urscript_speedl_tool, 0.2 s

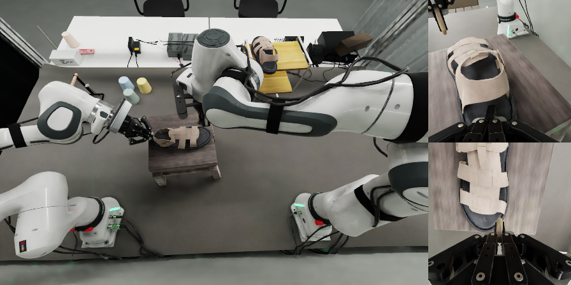R -38 578 342, -11 99 1, -22 -3 97, 5. L -229 628 287, 77 62 -18, -25 3 -97, 1. Camera 932, 2 92 40, 100 -2 0

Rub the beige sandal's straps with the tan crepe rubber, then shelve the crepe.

speedl(in_tool([-0.113, 0.060, -0.010, -0.26, -0.25, -0.26]), a=5) # right
rq_move(255) # right
speedl(in_tool([0.031, -0.001, -0.024, 0.00, -0.01, 0.00]), a=5) # left
rq_move(254) # left
